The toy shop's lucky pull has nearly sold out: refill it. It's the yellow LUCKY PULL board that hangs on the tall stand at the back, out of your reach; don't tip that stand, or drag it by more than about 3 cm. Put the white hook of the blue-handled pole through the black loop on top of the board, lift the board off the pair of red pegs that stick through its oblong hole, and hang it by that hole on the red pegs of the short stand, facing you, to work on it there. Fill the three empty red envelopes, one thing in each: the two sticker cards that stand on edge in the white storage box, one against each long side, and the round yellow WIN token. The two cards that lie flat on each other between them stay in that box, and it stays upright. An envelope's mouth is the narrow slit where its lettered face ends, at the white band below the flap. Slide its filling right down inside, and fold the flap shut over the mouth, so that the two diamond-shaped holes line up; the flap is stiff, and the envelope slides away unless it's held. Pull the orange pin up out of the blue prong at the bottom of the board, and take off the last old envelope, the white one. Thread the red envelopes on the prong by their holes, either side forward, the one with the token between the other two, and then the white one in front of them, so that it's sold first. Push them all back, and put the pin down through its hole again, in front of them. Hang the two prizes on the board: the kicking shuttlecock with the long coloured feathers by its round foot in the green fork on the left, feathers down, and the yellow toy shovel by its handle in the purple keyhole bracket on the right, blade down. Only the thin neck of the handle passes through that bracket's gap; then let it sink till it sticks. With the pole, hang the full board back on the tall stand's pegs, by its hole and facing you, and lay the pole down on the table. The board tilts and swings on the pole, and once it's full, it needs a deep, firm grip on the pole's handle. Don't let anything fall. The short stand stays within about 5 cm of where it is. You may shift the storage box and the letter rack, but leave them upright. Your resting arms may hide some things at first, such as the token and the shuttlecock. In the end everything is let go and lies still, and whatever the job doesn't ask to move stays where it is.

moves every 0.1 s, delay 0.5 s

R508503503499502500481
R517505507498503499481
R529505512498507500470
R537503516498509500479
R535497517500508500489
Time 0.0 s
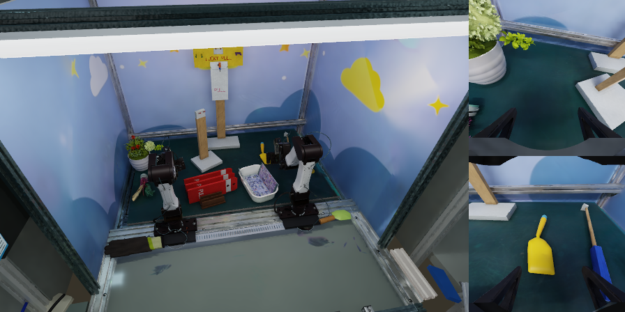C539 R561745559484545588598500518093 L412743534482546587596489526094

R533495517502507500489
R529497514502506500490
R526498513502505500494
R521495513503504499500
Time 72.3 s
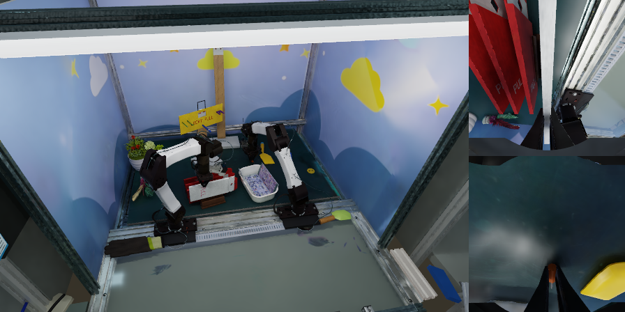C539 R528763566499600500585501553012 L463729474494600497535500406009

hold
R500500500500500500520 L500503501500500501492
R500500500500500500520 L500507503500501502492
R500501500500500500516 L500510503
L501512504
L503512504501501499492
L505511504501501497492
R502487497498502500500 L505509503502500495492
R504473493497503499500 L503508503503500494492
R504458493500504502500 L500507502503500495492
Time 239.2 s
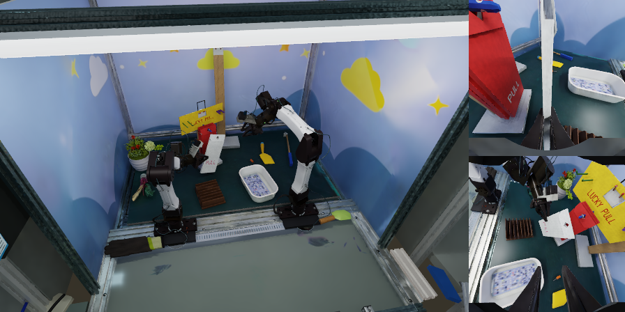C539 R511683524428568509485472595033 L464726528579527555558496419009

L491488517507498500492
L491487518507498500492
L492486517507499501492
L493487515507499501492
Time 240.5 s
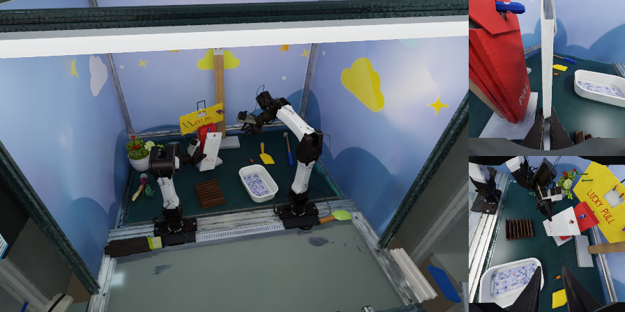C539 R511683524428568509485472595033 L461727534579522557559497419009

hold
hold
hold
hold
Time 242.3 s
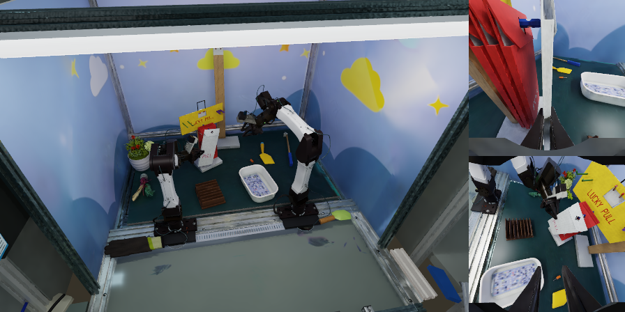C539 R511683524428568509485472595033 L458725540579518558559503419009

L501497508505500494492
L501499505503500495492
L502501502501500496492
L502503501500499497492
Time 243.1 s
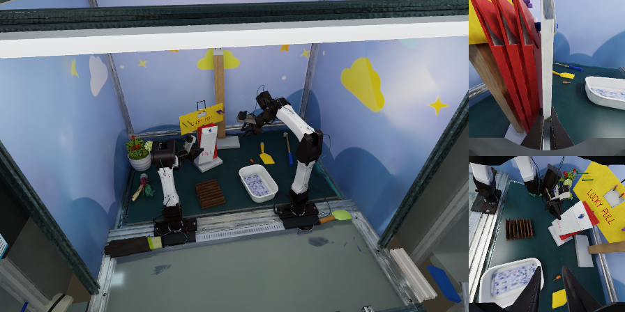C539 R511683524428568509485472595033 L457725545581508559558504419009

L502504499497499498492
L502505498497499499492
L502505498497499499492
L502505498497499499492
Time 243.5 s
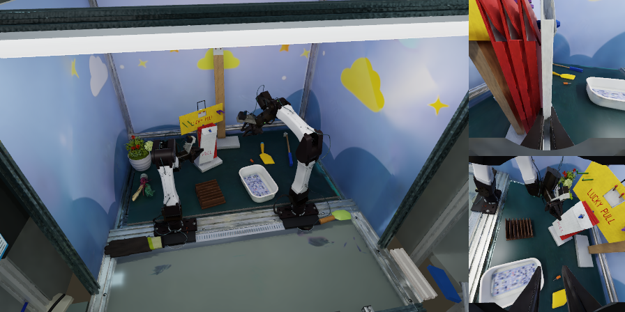C539 R511683524428568509485472595033 L457726546581506559559505419009

L501505498497499499492
L500505499497499499492
L500503500
hold
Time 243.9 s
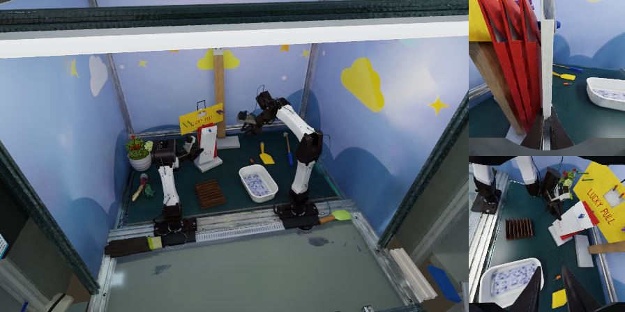C539 R511683524428568509485472595033 L456726546581506559559505419009

hold
hold
hold
hold
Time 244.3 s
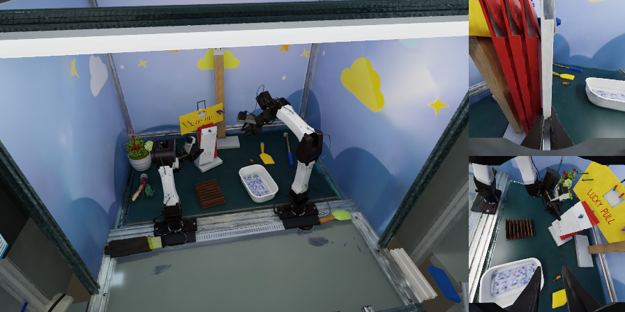C539 R511683524428568509485472595033 L457726546581506559559502419009

hold
hold
hold
hold
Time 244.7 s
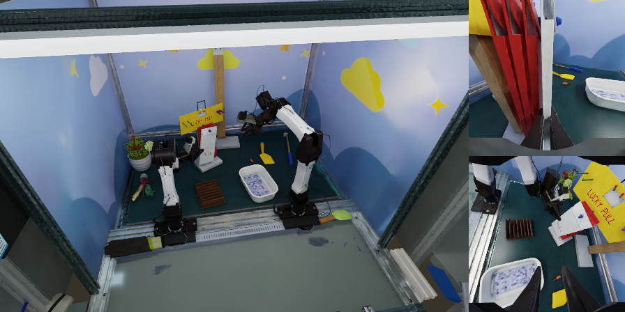C539 R511683524428568509485472595033 L457727546581506559559502419009

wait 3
R494498508500506504500 L500501500500500500514
R487497515500512507500 L500501500500500500514
R479501518499517510500 L500500500500500500512
R475502517499519512500
R473501518499521514500
R472499520499523515500
R471498524499525516500 L491505491497501501500
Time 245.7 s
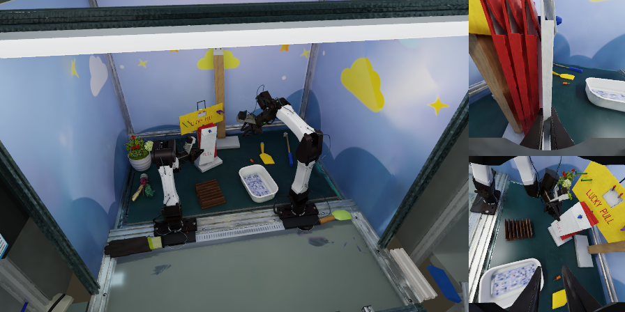C539 R510684525427568510488473595033 L457727546580506559559502419016

R470497526499526517500 L482511483493501501500
R471496526500526517500 L473512474489498502508
R473494525500525517500 L466505469488495503508
R480492522501521515500 L474498473491496503500
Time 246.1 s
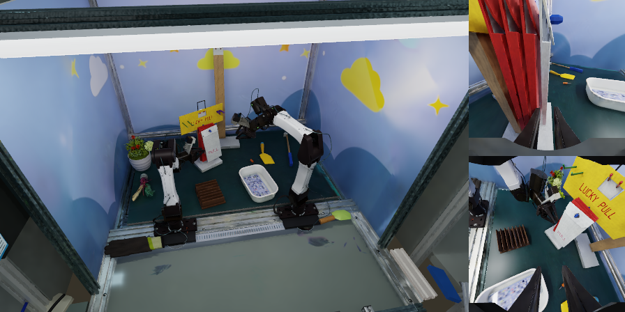C539 R504689527425564516501477597033 L457727546580506559559502420022

R481494523500520514500 L475494473491494504505
R480499523499520513500 L473495472489492505500
R480502520499518511500 L473494473489491505500
R479505521498520512500 L470493473488488506500
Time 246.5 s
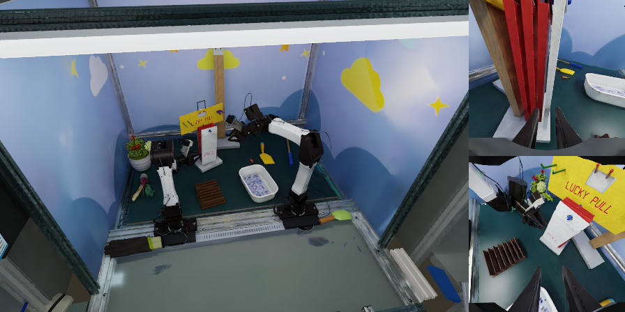C539 R493694531424557531525483595033 L451732542578513561562494422027

R478503523499522513500 L468496473486487506500
R483501522499520513500 L472498478488489505500
R482502521499519513500 L469495480488488506508
R481502521499519513500 L466494480487487507508
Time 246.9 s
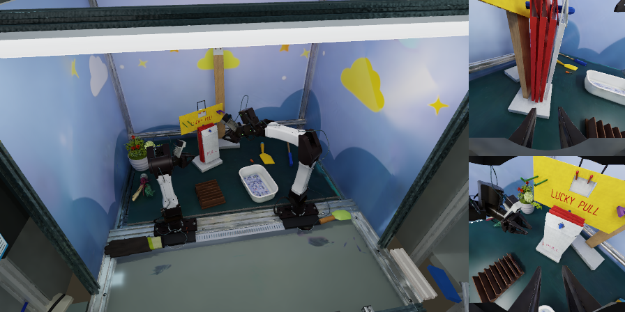C539 R488694534424550541541487590033 L443729536573520566568490428034

R484500517500516511500 L472493484490490506500
R484498520500512509500 L470493483489489507500
R486492526501510508500 L468496481487488507500
R489487524503508507500 L473495484490490506500
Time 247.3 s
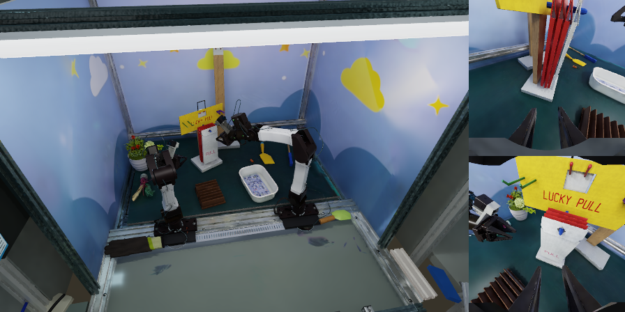C539 R480699537428546552556494583033 L432727527560533573579487440036

R488487523503505505500 L470496484489489507508
R488489522503503504500 L467499483487487507508
R490488519503502504500 L472498487490490505500
R493492518502502503500 L469499487489488506500
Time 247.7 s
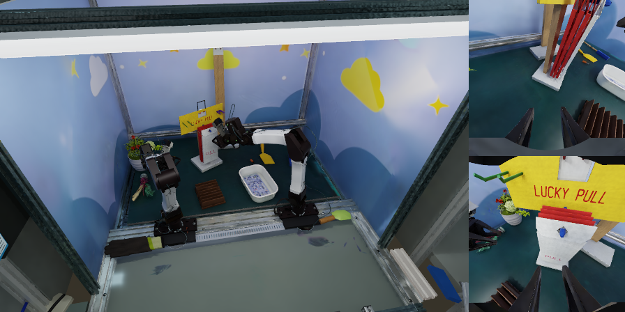C539 R474704540432545558565500576033 L422727523548545575587484453041

R495493517502502502500 L467502485486487506500
R493491518503502502500 L459505483484484507507
R493493518502502502500 L455507483482482507507
R494495518 L455511481482482507500
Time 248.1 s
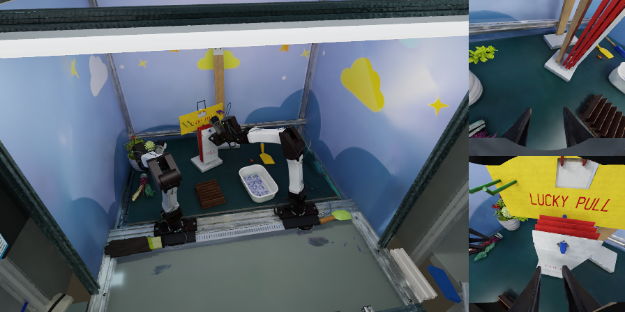C539 R469703545432543560567501575033 L412727519535557574593484468049

R494496518 L455513481481481507500
R497497514 L468507485487486506500
R497495513502502501500 L468508485487486506500
R497492513503502501500 L465509484487485506500
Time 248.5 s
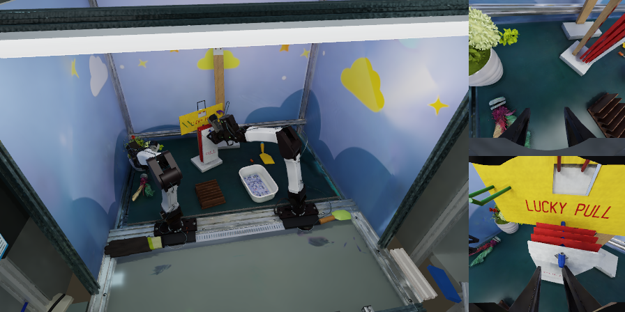C539 R467702548432542561567501574033 L401729515521568570598487483054

R497492513503502501500 L469506488489487505500
R499494511502502501500 L465506491491487506500
R501496509502502501500 L463505494493487508500
R501496508502502501500 L466502496495489507500
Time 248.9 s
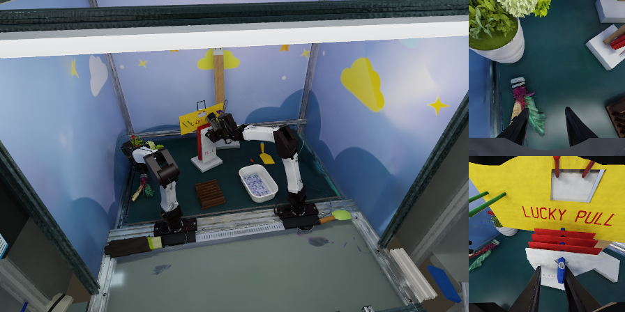C539 R465702551432541561567502574033 L391734511507580560600491500055

R501496508502502501500 L473506501497491506500
R501496509502502501500 L479508505499494504500
R501496508 L483510507500495503500
R501496506 L487508507501497503500
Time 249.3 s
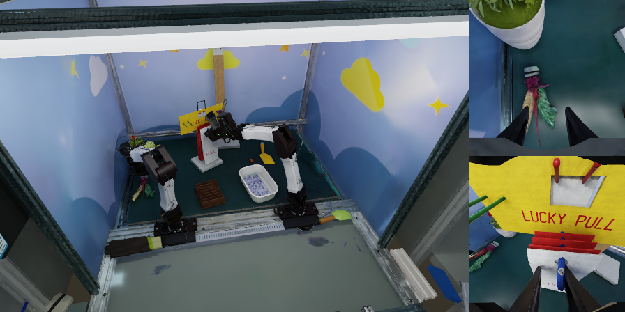C539 R464701552432541561568502574033 L382739507496587548599497513055

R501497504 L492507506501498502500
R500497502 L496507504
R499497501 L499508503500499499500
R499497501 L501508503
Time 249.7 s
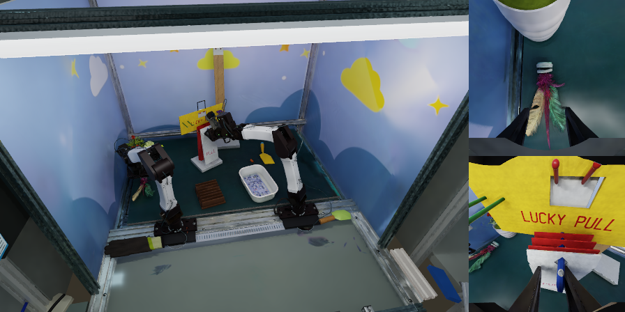C539 R463701553432541562568502573033 L376744506490590542598501521055

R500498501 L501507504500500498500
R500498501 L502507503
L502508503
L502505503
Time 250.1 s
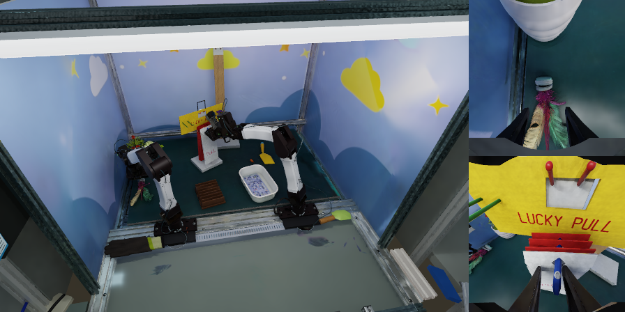C539 R464700554433540562568501573033 L373747507488590542597503523055

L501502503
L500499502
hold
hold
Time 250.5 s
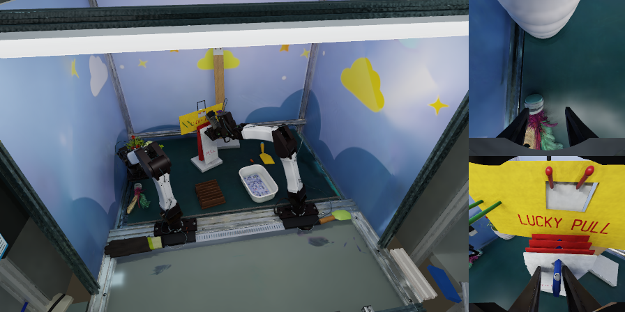C539 R464700554432539563568501573033 L374750508489591541597502523055

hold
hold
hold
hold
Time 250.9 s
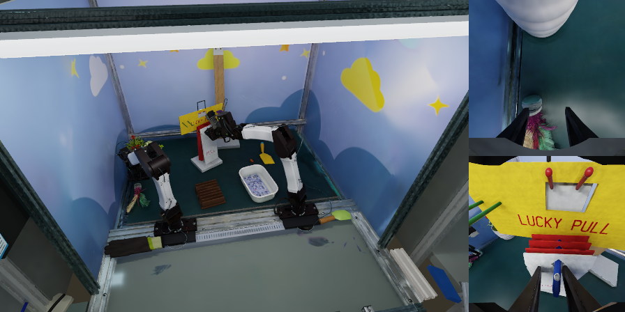C539 R464700554432539563568501573033 L374751508489591541597502523055

hold
R506495492500501502500 L499498488499503502500
R513491485501502504500 L498497476497505504500
R522497475498501502500 L497495467498505506500
R529500466496500501500 L494490463499504508500
R528497466496499501500 L494490466499503508500
R530506473492499497500 L491493471500501508500
R531518479488499494500 L487496473501499509500
R527523484488499493500 L487497479501499508500
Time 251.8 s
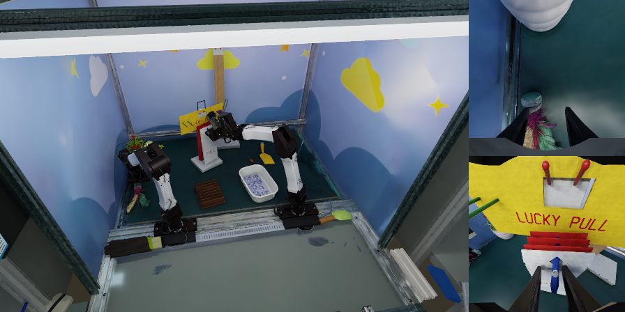C539 R466701553434540563569501572033 L374752505489591540598503522055

R529533490485499489500 L489504492501500506500
R532536496483500487500 L491511504500501504500
R528531496485500488500 L494514506
R528531497484500488500 L494518506
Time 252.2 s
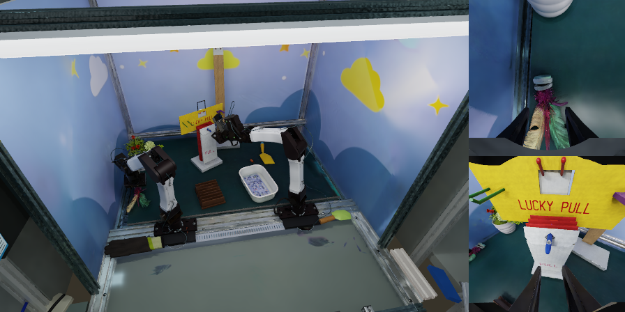C539 R474701547435542563570502571033 L372750495482590540597509522055

R528532497483500488500 L494517507499501501500
R524529497484500489500 L493512507
R527535498482500487500 L495513505499500501500
R528538497481500486500 L498514505499500500500
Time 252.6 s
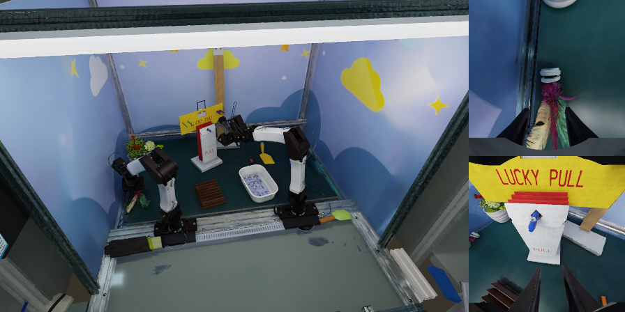C539 R481708547439553559571503570033 L370752491478589540596512524055

R524533495483499487500 L499513503
R528535495482500487500 L499509501
R530536495481500486500 L498504500
R525530494483499488500 L497501500
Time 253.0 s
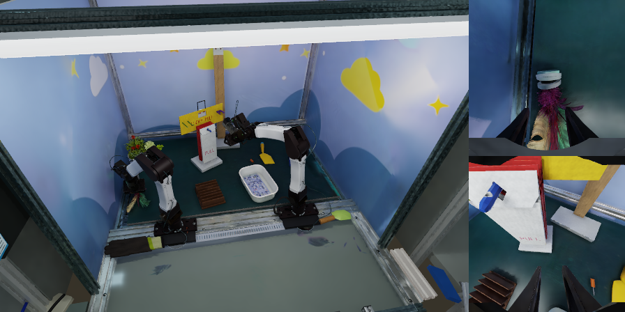C539 R491715551448567554575504566033 L369758493480590540597511523055

R528533494482500487500 L498501500
R530534493480500486500 L499502499
R526529492482499488500 L499502499
R530531493481500487500 L499502499
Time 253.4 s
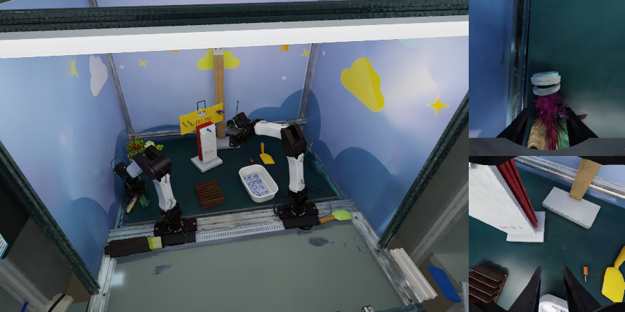C539 R499723554458578546577504563033 L370762494481590539597510522056

R533533491480501485500
R528528491482500487500
R531531491481501486500
R533531490480501486500
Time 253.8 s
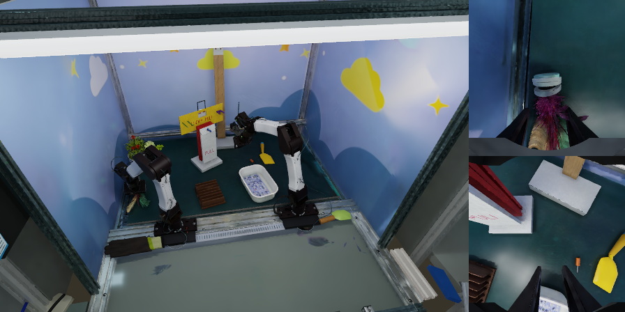C539 R507730558469588536580504560033 L369761494481590540597511522056

R529526490482501487500
R527525490483501488500
R523522489484501489500
R519519490486500491500
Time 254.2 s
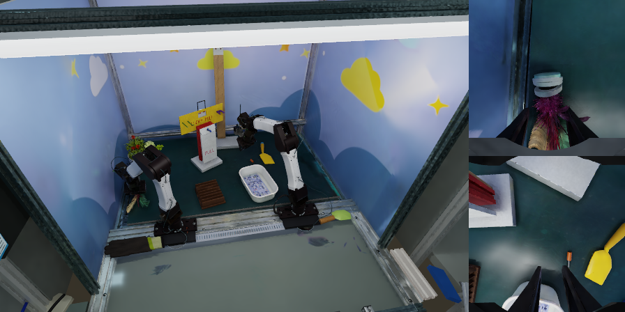C539 R514738562479594525582502557033 L369762494480590539597511523056

R518517489487500492500
R517515487487500493500
R513512487489500494500
R511511488490500495500
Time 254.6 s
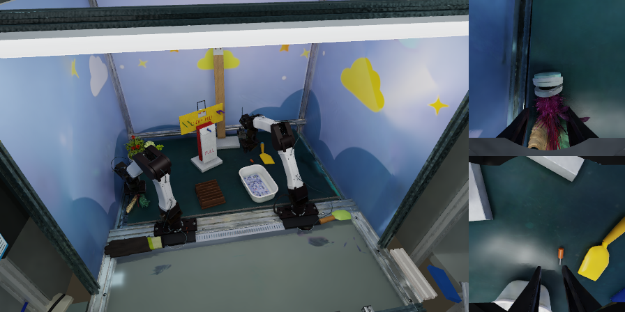C539 R521745565489598515584501555033 L369762494480590539597512523056

R510511487490500495500
R509511488490500496500
R510511489490501496500
R509509487491500496500
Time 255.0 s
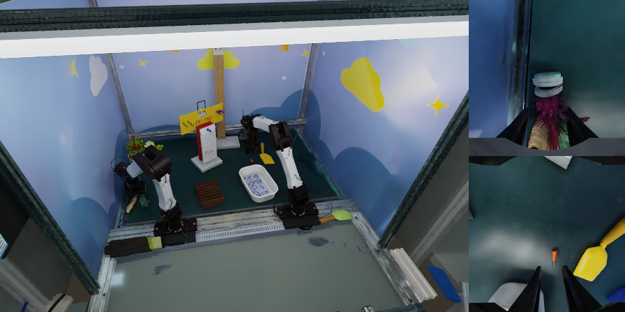C539 R525749567494599509584500554033 L369762494480590539597512523056

R507507484491500496500
R506505482492499497500
R505505483492499497500
R505505483492499497500
